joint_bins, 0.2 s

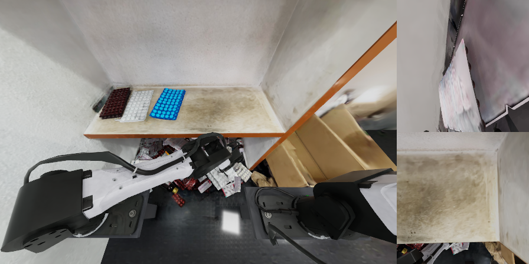R joints 16 79 100 -84 9 14, 281 -175 690, 49 -1 -87, 0 -100 1, 43. L joints -60 207 136 4 -64 23, 363 -82 32, 87 31 -38, -35 -17 -92, 42. Camera 1 1 688, 58 1 -81, 0 -100 -1

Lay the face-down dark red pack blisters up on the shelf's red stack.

128 128 128 128 128 128 117 127 129 129 132 122 132 100
